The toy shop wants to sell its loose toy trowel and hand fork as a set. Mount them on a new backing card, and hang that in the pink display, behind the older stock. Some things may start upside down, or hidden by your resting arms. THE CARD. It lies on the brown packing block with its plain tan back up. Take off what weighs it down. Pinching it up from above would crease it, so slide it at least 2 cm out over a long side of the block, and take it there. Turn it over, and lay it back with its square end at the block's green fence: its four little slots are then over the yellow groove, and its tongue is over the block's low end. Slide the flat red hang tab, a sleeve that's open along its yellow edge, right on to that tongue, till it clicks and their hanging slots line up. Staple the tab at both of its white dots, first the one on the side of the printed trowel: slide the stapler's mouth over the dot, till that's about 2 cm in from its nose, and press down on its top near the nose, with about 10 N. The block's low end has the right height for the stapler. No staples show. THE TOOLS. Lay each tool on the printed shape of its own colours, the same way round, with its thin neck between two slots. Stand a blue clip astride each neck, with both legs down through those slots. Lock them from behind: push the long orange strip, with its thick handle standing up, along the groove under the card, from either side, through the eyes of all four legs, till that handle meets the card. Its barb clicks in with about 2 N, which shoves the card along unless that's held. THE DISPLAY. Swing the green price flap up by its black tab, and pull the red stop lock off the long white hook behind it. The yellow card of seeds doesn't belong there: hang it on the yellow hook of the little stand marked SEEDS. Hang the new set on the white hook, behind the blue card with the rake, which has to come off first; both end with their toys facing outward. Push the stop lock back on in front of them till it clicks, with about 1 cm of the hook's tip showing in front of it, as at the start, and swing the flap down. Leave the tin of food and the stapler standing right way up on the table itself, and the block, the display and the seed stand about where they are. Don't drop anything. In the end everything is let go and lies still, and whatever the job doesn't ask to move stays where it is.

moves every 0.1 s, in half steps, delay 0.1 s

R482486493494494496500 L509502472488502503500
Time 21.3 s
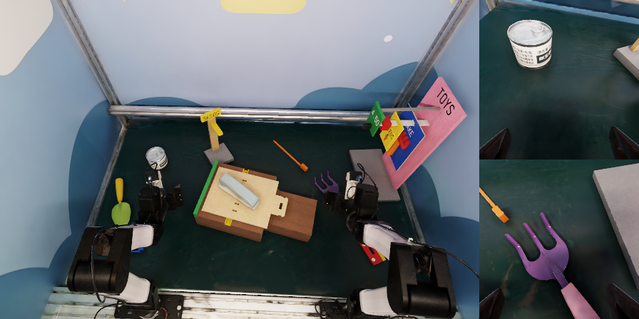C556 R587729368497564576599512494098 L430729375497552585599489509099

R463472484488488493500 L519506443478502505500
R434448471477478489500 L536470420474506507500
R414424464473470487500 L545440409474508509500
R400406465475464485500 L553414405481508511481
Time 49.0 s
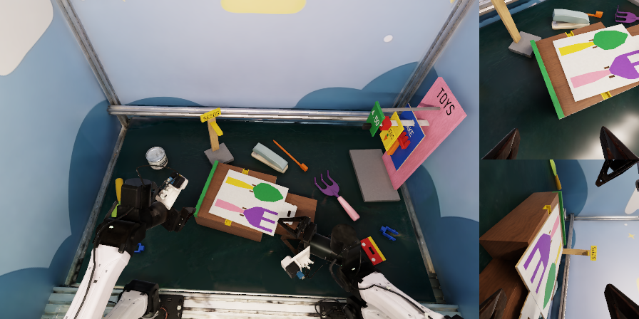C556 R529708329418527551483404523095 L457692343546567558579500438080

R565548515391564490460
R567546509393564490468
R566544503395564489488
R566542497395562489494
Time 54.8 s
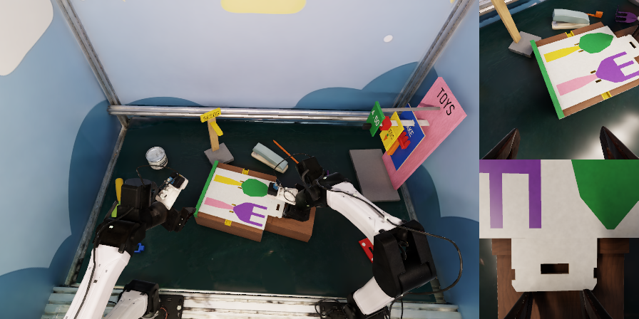C556 R536722350460591511528501596045 L457691343546567558579500438080

R604432460494566492500
R618450456494598492500
R626480453492620492500
R630504455492628492540
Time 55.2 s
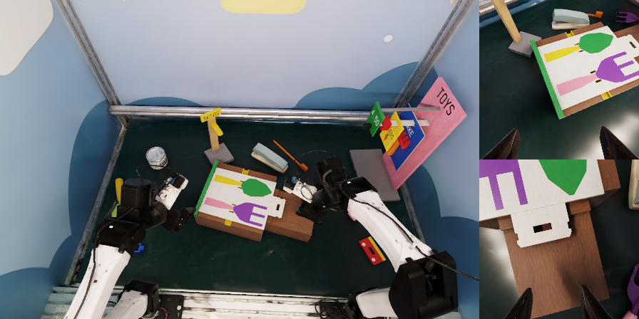C556 R548710346463590523555501584045 L457691343546567558579500438080

R630512459494630492540
R630514457497628490535
R630518453497626488516
R630522449499626488508
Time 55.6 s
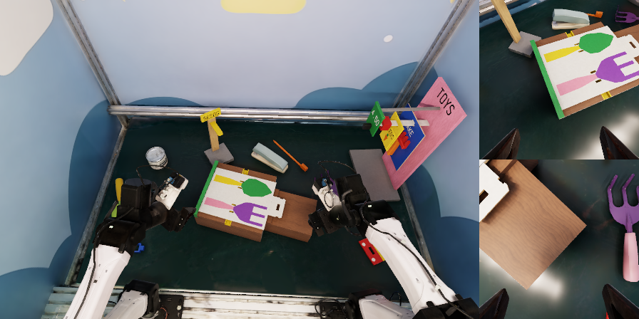C556 R564711338482591537592503538094 L457691343546567558579500438080

R629526447499626490500
R627526447501624490500
R626524449503622490500
R622528450503620490500
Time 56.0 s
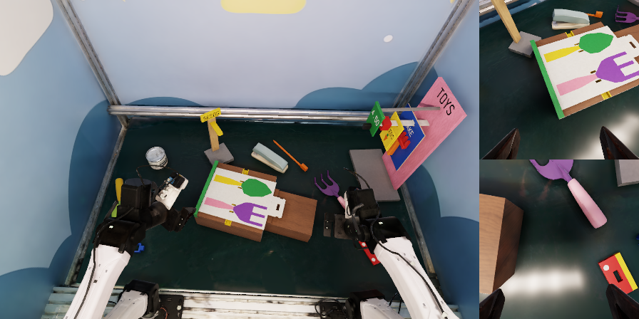C556 R580715331504592539598503481098 L457691343546567558579500438080

R619532446503620488500
R618542450503616488500
R616546456505614488500
R606556456501598486500
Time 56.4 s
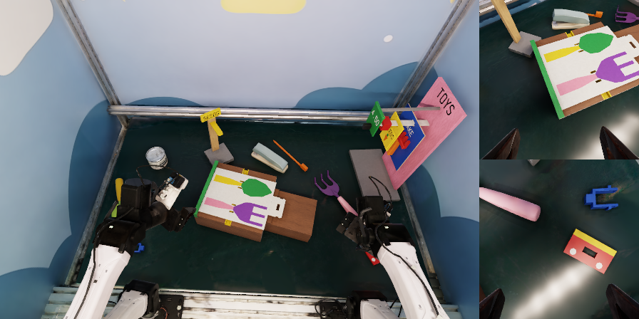C556 R595720325524592530573503431098 L457691343546567558579500438080

R596562459499584486500
R565556477501554488500
R540548494505530488500
R526526505507514488500
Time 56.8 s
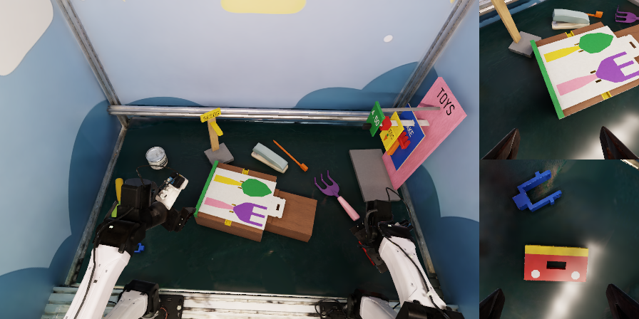C556 R605731319532593515542500409098 L457691343546567558579500438080

R524510503505508488500
R522500499503506488500
R522500493499506488500
R519500489497506488500
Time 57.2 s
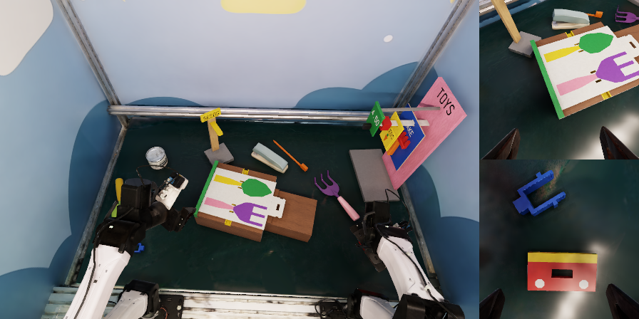C556 R605733321533593518540504408098 L457691343546567558579500438080

R519500487497506488500
R517502487497506488500
R513500489497504490500
R510498493498502494500
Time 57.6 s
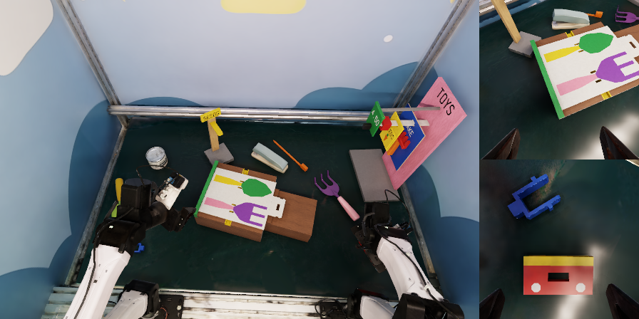C556 R607734320536592516538501408098 L457691343546567558579500438080

R506496498
hold
hold
hold
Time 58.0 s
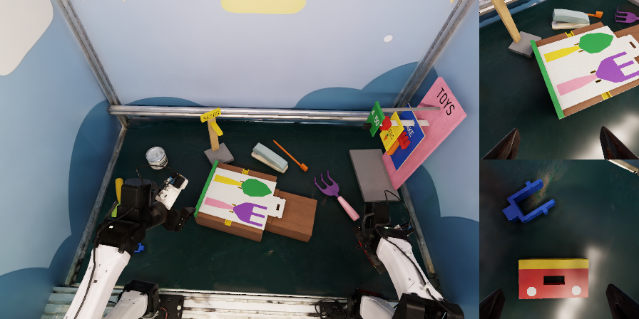C556 R608734320538591516538500407098 L457691343546567558579500438080

hold
R498514504502500500500
R494530508
R496542504
R498548502500502500500
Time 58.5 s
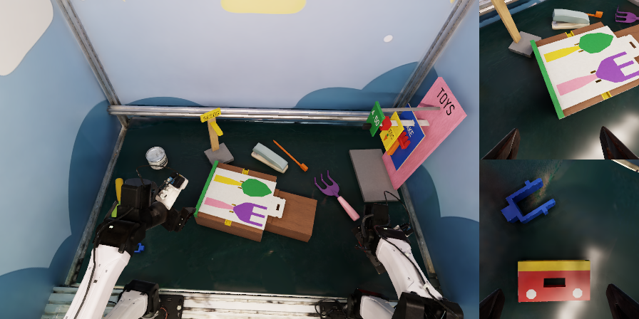C556 R608736320539591516537500407098 L457691343546567558579500438080

R498530504
R499514510
R499504510
R498504506
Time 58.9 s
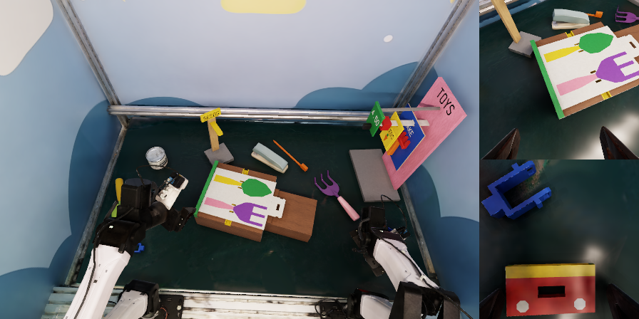C556 R608740319539591515537500407098 L457691343546567558579500438080

R498504504
R496506502
R496506500
R496504498
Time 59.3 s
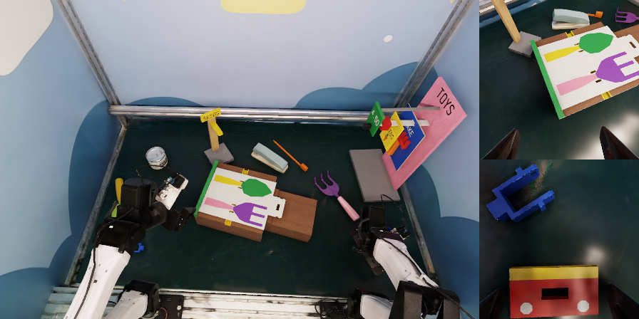C556 R608740320539591516536501407098 L457691343546567558579500438080

hold
hold
hold
hold
R500500500498500500472
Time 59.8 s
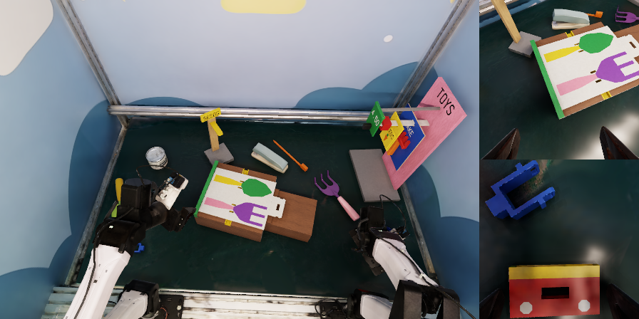C556 R607741320539591516536501407098 L457691343546567558579500438080

R500500500498500500472
R500500500498500500485
R500500500500500502488
R500500500500500502488
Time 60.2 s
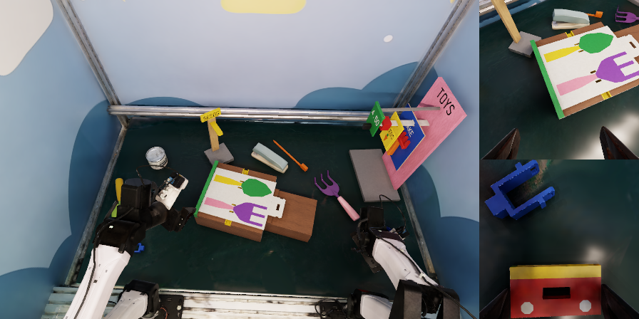C556 R607741320539591516536500407083 L457691343546567558579500438080

R500500500500500502488
R500462498498500502490
R498426498
R469400514498458502490
R439396529498418504490
R409418529492386504490
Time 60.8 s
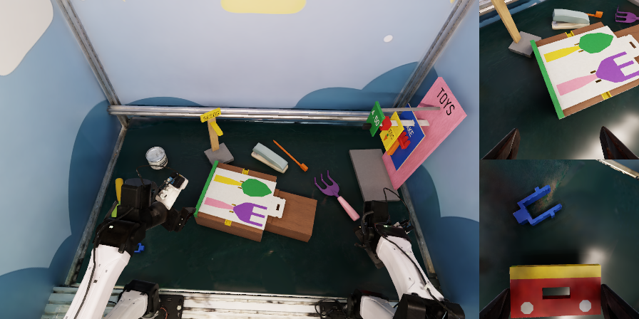C556 R606730322538590520544502410083 L457691343546567558579500438080

R397434529490374503490
R394444532494372502490
R392446534500372502490
R392448542506372504490
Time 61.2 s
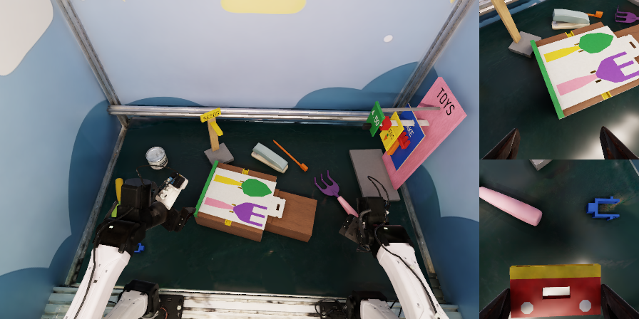C556 R593720328521591535586500449083 L457691343546567558579500438080

R390450548510372503490
R390452548512372503490
R388454546514370503490
R388460540512370505490
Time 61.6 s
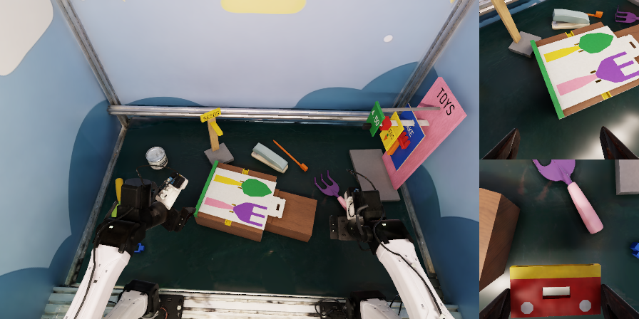C556 R579715333498591540600499505083 L457691343546567558579500438080

R390462536512372505490
R392468534512374505490
R393474530512374507490
R397482529510384507490
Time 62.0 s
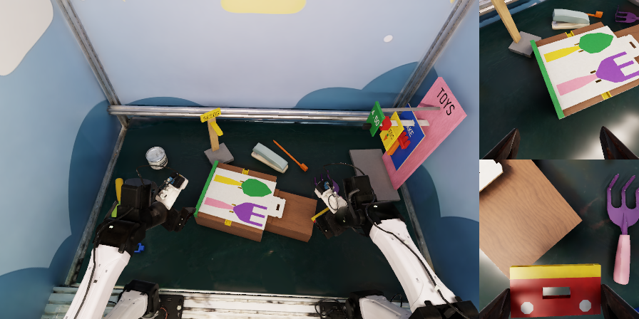C556 R565713339477592533580499560083 L457691343546567558579500438080

R402488531509392510490
R411494527507412512490
R421498524503430512490
R437518511501456510490
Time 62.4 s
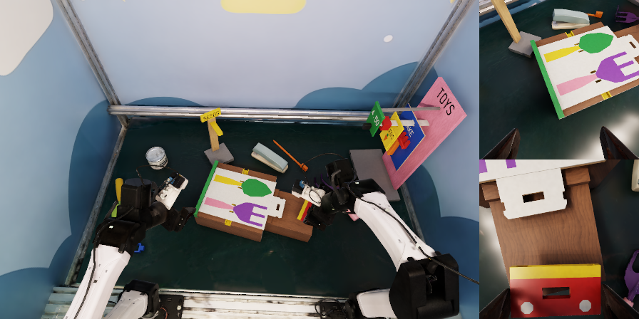C556 R553714346465592518543499590083 L457691343546567558579500438080

R446534503500474508490
R452526501501486510490
R452514505501492510490
R462500508503494510490
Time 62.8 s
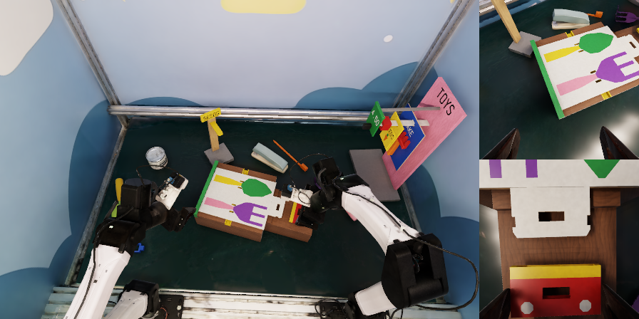C556 R546720347463592511531500595083 L457691343546567558579500438080

R472494505503498510490
R482488505503498510490
R486488503501500510490
R486490501500498508490
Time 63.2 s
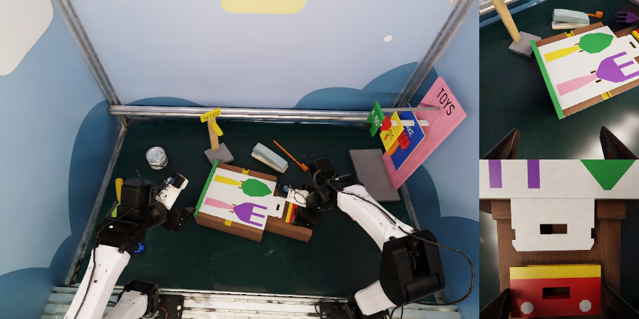C556 R544721347463592511530500596083 L457691343546567558579500438080

R486490501500498508490
R486490501500498508490
R486490501500498508490
R490490501500498506490
R492492502
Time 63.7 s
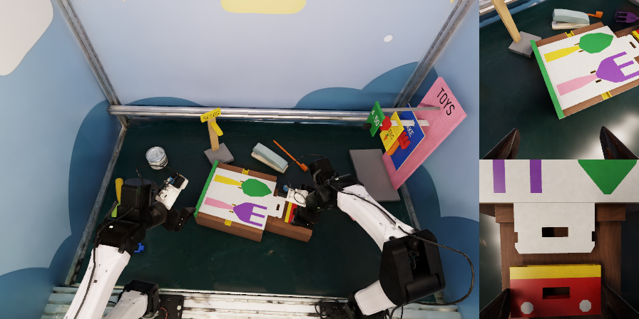C556 R543720347461591511529501596083 L457691343546567558579500438080

R496494502
hold
hold
hold
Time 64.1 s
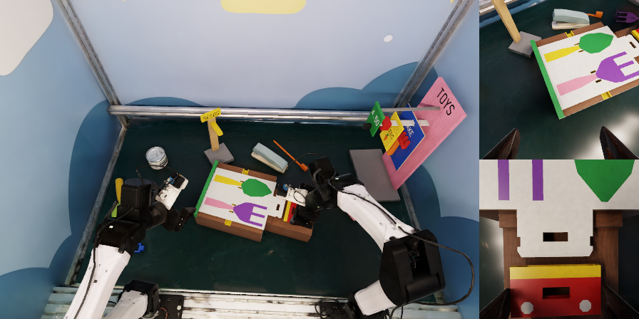C556 R542719348459591511529501596083 L457691343546567558579500438080

hold
R494500502
R488502503
R490502503
R492506504
R492506506
R488504509
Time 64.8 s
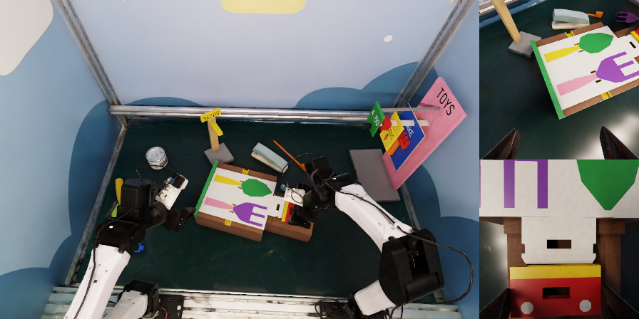C556 R540719348459590511528501596083 L457691343546567558579500438080

R487504511
R488504509
R489504511
R489502511
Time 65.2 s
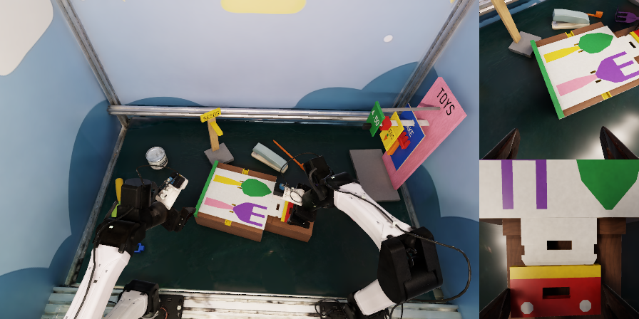C556 R540719348460591510529502596083 L457691343546567558579500438080

R489502511
R489502511
R489502511
R490500509
R502500504
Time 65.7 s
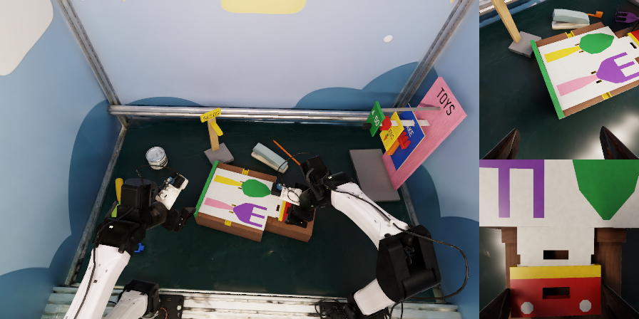C556 R538720349459591511528501596083 L457691343546567558579500438080

R506500500
R508500498
R506500498
R506500498
R504500496
R504500496
R504500496
R504500496
R504500496
hold
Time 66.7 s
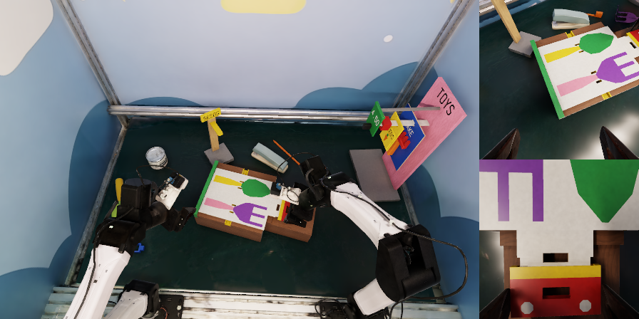C556 R538720349459591511528501596083 L457691343546567558579500438080

hold
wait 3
R490500505
R478498507502502502490
R472498509
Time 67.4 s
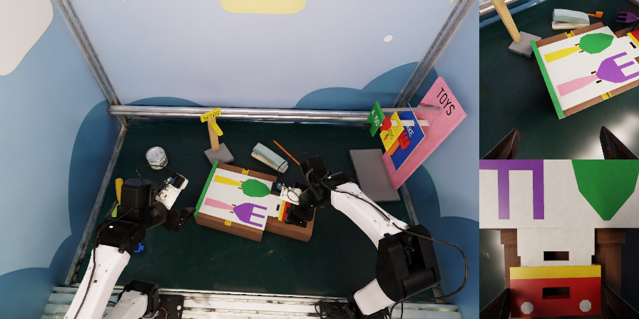C556 R538720349459591511529502596083 L457691343546567558579500438080

R467496514
R463494516504498506490
R461494518502498508490
R463498518502498508490
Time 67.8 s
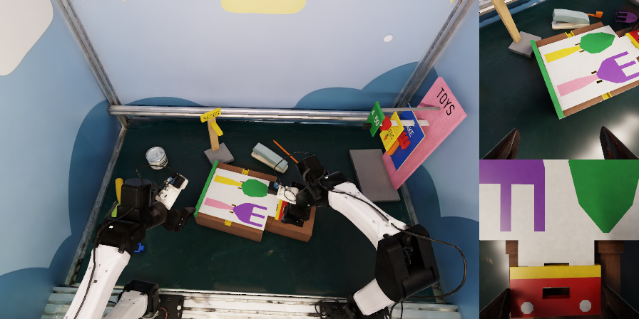C556 R535719349458590511529501596083 L457691343546567558579500438080

R463498518504498508490
R463498518504498508490
R463496518506498508490
R465496518504498506490
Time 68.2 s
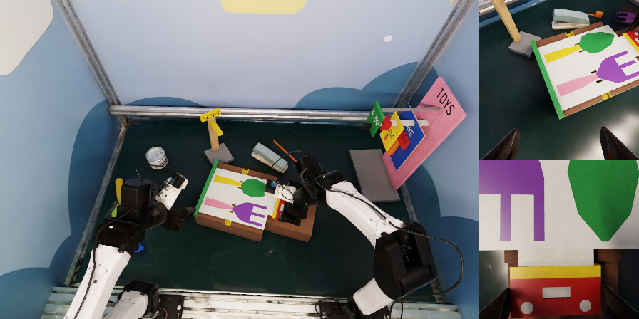C556 R533718350457590512529501596083 L457691343546567558579500438080

R461494520506498508490
R457492522508496508490
R457492520507496510490
R461492518509496510490
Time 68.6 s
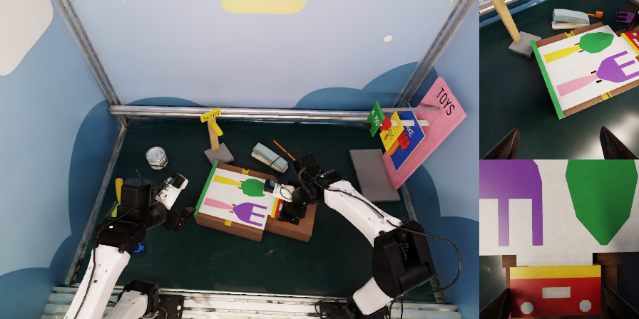C556 R532719351458590512529501596083 L457691343546567558579500438080

R463492518509496510490
R463490518509496510490
R465490518507496510490
R465490518507496510490
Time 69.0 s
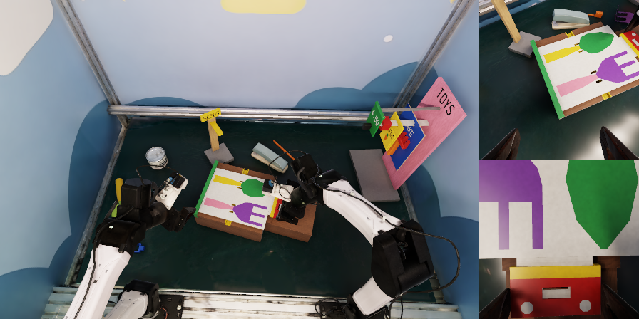C556 R531719351458590512529501596083 L457691343546567558579500438080

R469490516507496510490
R477490513507498510490
R481488513506498508490
R481488513506498508490
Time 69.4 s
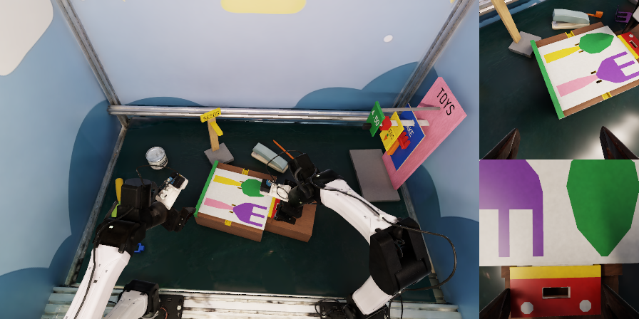C556 R530719351458590512529501596083 L457691343546567558579500438080

R500506498500498500490
R521522481492500492490
R519522481492500494517
R519522481494500494517
R519522481492500492513
R525526477489500489500
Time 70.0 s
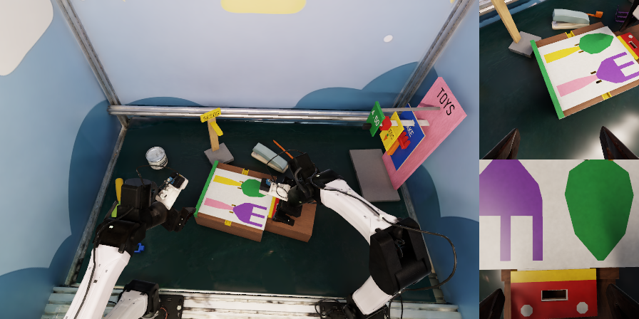C556 R528719352455589513528500596098 L457691343546567558579500438080

R529528474489500489500
R529528474489500489500
R525482485495502490500
R518430499504502496500
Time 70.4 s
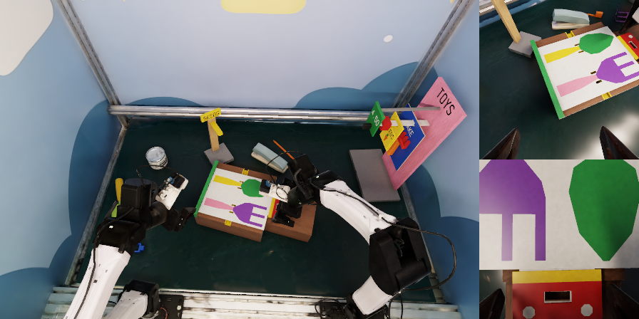C556 R529720351456589511528502596098 L457691343546567558579500438080

R512408541508508506500
R510402580509514514500
R516424621511522523477
R518454647512526529477
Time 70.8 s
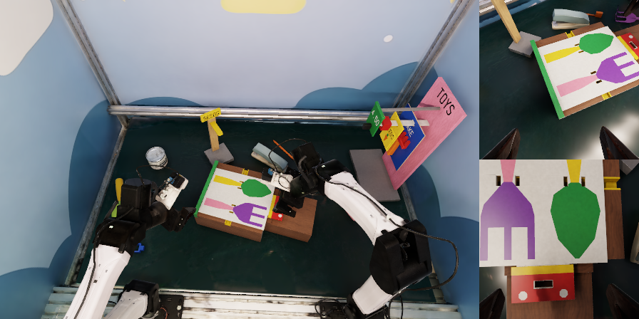C556 R529707359452586517531499595093 L457691343546567558579500438080

R513484668514528537487
R506486684524530543500
R504496688530528542500
R508504686532528540500
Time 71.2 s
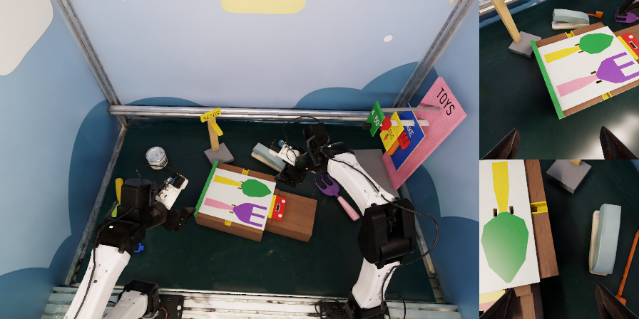C556 R532708383443577529545500589076 L457691343546567558579500438080

R512534652522522531500
R514558617513518523500
R508556572509512514500
R498544544508508508500
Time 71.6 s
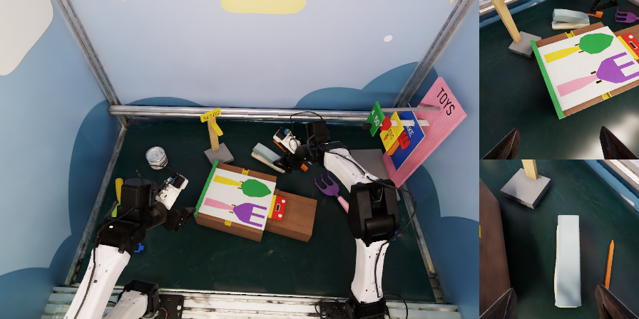C556 R534719403438568539555502584076 L457691343546567558579500438080

R495512528512504505500
R501498522510504505500
R503498516506504504500
R505500512
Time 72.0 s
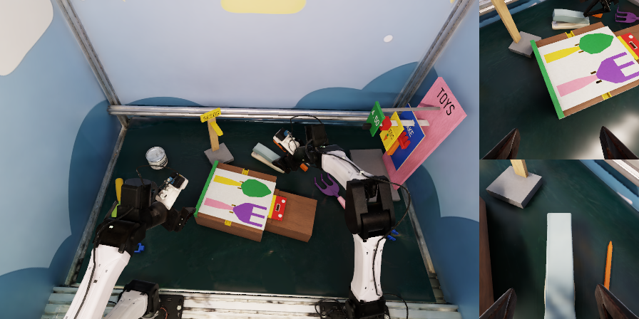C556 R534723406438566542556501583076 L457691343546567558579500438080

R505502510
R505502510
R504504508
R502504504
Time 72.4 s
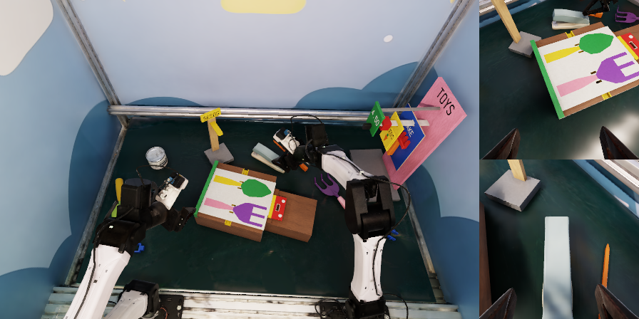C556 R534722407437565543557500582076 L457691343546567558579500438080

R500504502
hold
hold
hold
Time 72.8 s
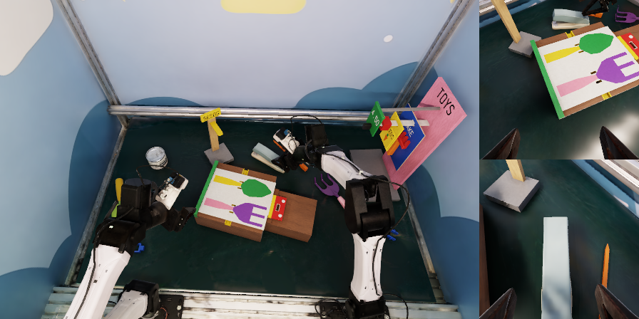C556 R534723407437565544557500582076 L457691343546567558579500438080

R502520500
R502540502
R502560500502498498500
R502570500
R504558504
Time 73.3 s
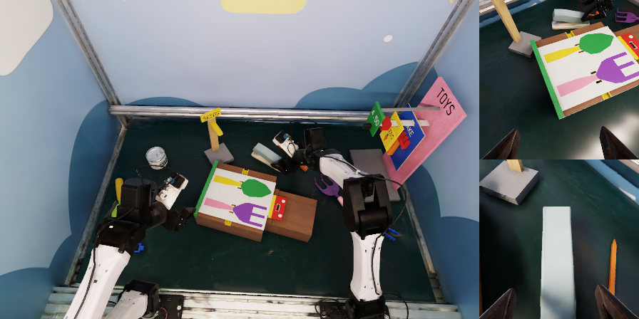C556 R534730407437565542557502582076 L457691343546567558579500438080

R505542510
R503528512508500500500
R503522510506500500500
R502514508
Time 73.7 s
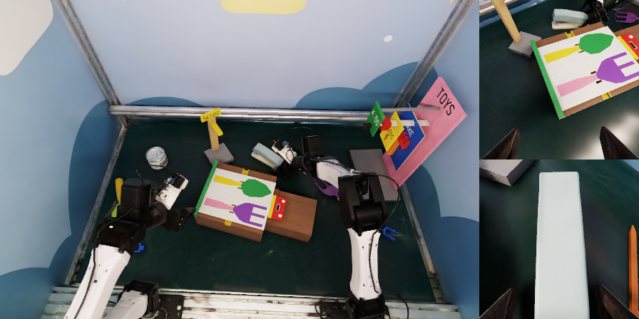C556 R534739406437566542557502582076 L457691343546567558579500438080

R504506506
R504500506
R504500504
R504500502
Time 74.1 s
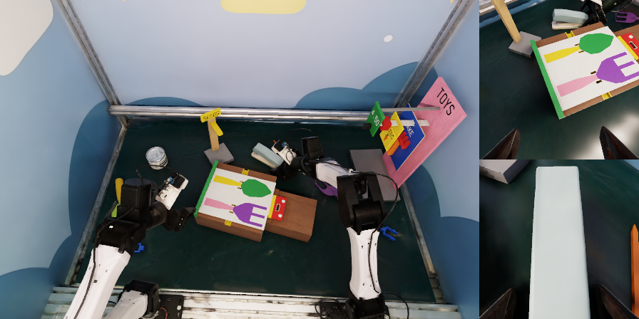C556 R534740407437565543557501582076 L457691343546567558579500438080

R504500502
R504500502
R504500502
hold
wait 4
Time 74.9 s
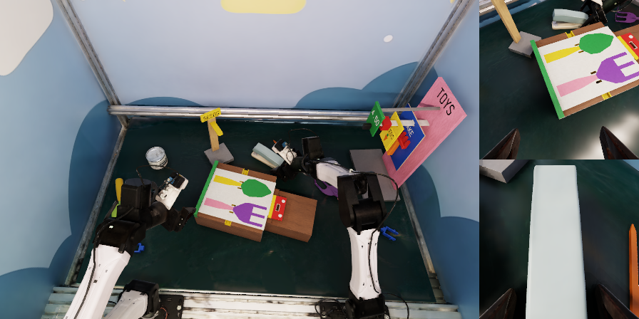C556 R534740407437565543557501582076 L457691343546567558579500438080

R500500500500500500460 L513496515493474490500
R500500500500500500460 L526492533485446481500
R500500500500500500475 L570494538470428466460
R500500500500500500488 L598490543459412452460
